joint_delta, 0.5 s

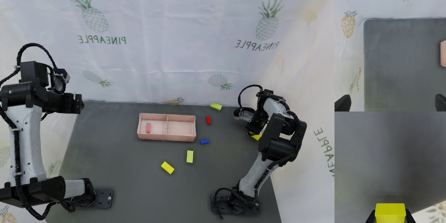R joints -18 113 81 -60 5 -69, 329 -432 38, -8 -6 -100, 78 -63 -2, 28. L joints 13 77 99 -85 7 12, 275 353 307, 46 -1 -89, -1 -100 1, 93. Camera -117 -14 926, 52 1 -85, 4 -100 2

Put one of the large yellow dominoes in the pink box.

R634440569361475785472 L500500500500500500501
